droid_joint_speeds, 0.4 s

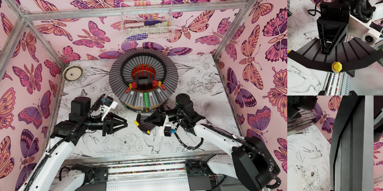R joints 29 82 37 26 -70 -71, 209 -12 221, -15 98 -11, 59 18 79, 4. L joints -16 64 51 -36 65 3, 195 86 266, 0 -95 -30, -72 -21 67, 23. Camera 25 7 869, 44 -2 -90, -6 -100 -1

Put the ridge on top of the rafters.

[0.00, 0.00, 0.00, 0.01, -0.02, 0.00, 1.00, -0.15, -0.03, -0.10, 0.36, -0.15, -0.31, 0.75]
